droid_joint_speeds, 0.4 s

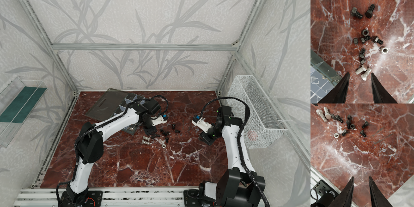R joints -14 75 65 -68 -19 -55, 258 -310 154, 27 27 -93, 69 -72 -1, 31. L joints -45 123 109 -61 4 23, 333 -43 96, 13 -24 -96, -93 -38 -3, 44. Camera -118 -62 888, 64 0 -77, 0 -100 0

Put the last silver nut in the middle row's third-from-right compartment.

[0.00, 0.00, 0.00, 0.00, 0.00, 0.00, 0.67, -0.23, 0.02, -0.03, 0.04, 0.01, 0.00, 0.51]
